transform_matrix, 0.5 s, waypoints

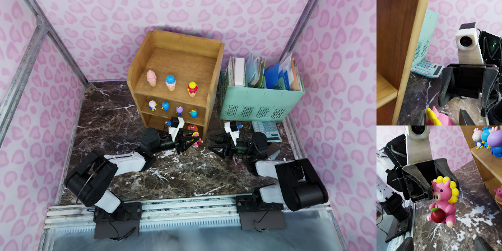R 224 -109 181, 22 97 -1, 86 -20 -47, 57. L 251 -40 205, 21 -98 -2, -91 -20 36, 32. Camera -110 2 972, 47 -2 -88, -6 -100 -1
right matrix: 0.463 0.857 0.225 0.224 -0.098 -0.202 0.974 -0.109 0.881 -0.473 -0.009 0.181; gripper: 0.057
left matrix: 0.354 -0.912 0.208 0.251 0.058 -0.201 -0.978 -0.040 0.933 0.358 -0.018 0.205; gripper: 0.032

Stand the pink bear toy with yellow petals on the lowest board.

right matrix: 0.481 0.851 0.210 0.220 -0.088 -0.192 0.977 -0.110 0.872 -0.489 -0.018 0.176; gripper: 0.058
left gripper: 0.000
